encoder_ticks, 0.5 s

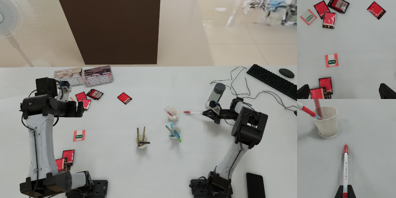R joints -26 122 79 -51 -58 -97, 396 -340 60, 34 78 -52, 93 -37 4, 7. L joints 12 77 98 -84 7 11, 276 347 307, 46 -2 -89, -2 -100 1, 95. Camera -128 7 976, 57 -1 -82, -1 -100 0
1756,3432,2943,1473,1385,941,7,2184,2927,3166,1088,2126,2172,95

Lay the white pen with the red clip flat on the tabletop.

1747,3489,2930,1514,1427,933,2,2184,2927,3166,1088,2126,2172,95
